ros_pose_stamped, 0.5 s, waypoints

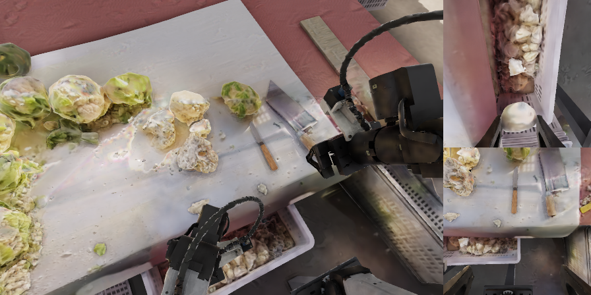R 270 -272 295, 43 0 -90, -1 -100 -1, 93. L 194 43 59, -2 -5 -100, -100 4 1, 39. Camera 160 26 746, 41 -19 -89, -41 -91 1
right_pose: {position: {x: 0.2700, y: -0.2719, z: 0.2954}, orientation: {x: -0.976, y: 0.004, z: -0.218, w: 0.003}}
right_gripper: {position: 0.0932}
left_pose: {position: {x: 0.1942, y: 0.0432, z: 0.0593}, orientation: {x: 0.691, y: -0.722, z: 0.012, w: 0.022}}
left_gripper: {position: 0.0392}

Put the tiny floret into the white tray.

left_pose: {position: {x: 0.1791, y: 0.0029, z: -0.0657}, orientation: {x: 0.706, y: -0.708, z: 0.018, w: 0.016}}
left_gripper: {position: 0.0355}
